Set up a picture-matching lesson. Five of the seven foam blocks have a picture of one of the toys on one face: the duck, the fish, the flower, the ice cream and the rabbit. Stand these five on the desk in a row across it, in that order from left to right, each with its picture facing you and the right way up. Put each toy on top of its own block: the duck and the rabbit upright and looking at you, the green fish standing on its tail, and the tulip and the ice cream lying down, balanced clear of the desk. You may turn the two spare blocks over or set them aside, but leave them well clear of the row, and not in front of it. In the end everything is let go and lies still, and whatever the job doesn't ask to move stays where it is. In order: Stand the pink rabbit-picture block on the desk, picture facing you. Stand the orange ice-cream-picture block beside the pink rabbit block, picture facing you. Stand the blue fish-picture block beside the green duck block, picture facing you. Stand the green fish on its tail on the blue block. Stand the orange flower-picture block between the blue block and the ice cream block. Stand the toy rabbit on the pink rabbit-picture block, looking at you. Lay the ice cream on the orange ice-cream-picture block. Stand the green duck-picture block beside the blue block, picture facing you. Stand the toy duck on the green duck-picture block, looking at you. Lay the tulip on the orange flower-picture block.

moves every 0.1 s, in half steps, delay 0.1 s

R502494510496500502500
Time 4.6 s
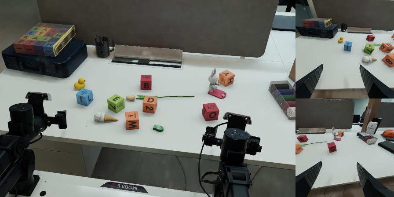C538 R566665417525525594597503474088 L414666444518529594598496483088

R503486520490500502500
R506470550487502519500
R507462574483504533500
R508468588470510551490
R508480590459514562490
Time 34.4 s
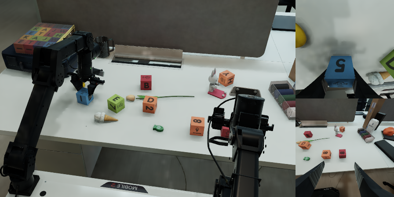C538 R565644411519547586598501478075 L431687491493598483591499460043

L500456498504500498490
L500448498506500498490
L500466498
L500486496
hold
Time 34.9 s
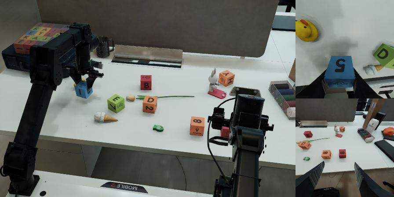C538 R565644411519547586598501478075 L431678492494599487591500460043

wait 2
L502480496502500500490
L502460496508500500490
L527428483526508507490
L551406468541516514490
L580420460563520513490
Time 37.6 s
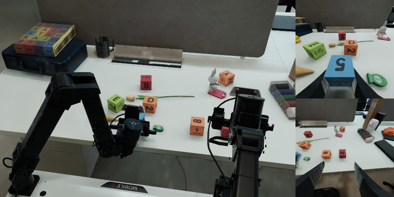C538 R565644411519547586598501478075 L488684455517520596598501483043

hold
hold
L498500500502498498522
L498498500502498498522
L498484492502500498527
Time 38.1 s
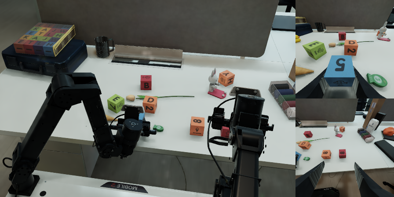C538 R565644411519547586598501478075 L487684455517520597599500483054

L497470484500504500514
L499422474498512510482
L503386470495518520476
L511372473492528538486
L515382479489534555500
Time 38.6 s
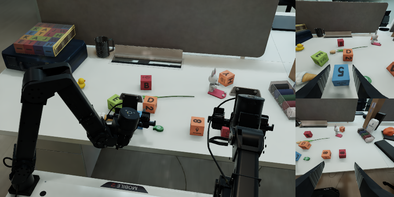C538 R565644411519547586598501478075 L488666451523521595597503476052

L519402483485540571500
L521416485482544581500
L523440487476550587500
L521454487474554589500
L523476487468558590500
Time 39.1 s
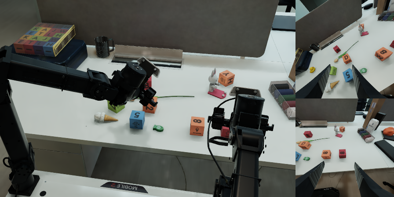C538 R565644411519547586598501478075 L496639449535547581572542445051

L523494487464560588500
L519518487458562582500
L517530485453562576500
L515552483451560566500
L511568481451556558500
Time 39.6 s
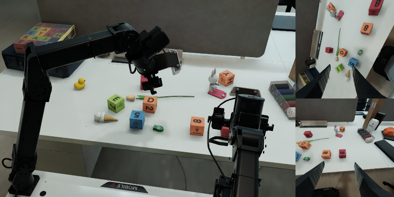C538 R565644411519547586598501478075 L506637450525585547511546412051

L511602479454552540500
L507630480455548528500
L511630487463534518500
L514622493471522515500
L508586492483512513500
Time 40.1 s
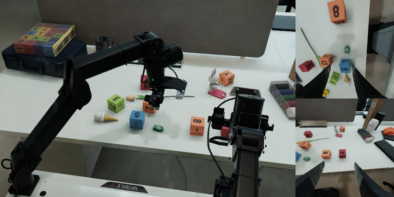C538 R565644411519547586598501478075 L510664448509599510472513405051

L504554492488508509500
L500518494494504502500
L500506494
L498500494
L498498494
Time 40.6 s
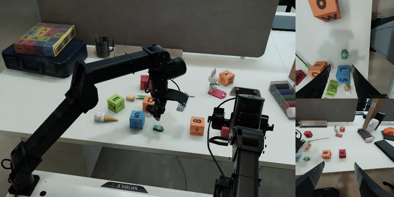C538 R565644411519547586598501478075 L511674448505600505468506406051

L496498494
L496498494
L496498496
L498496496
L498496498
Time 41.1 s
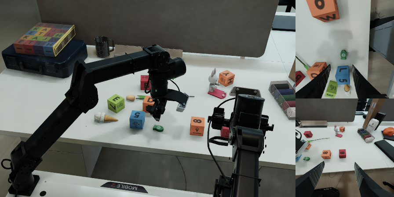C538 R565644411519547586598501478075 L510674447505600504467505406051

hold
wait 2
L500516500498500502500
L502536502498502504500
L502558502496502506500
L504570502496502508500
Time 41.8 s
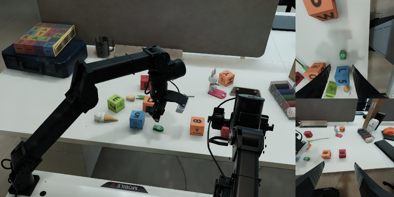C538 R565644411519547586598501478075 L510677447503600502466503406051

L502570502496502508500
L502562502496504506500
L502548502
L502540502
L502530502
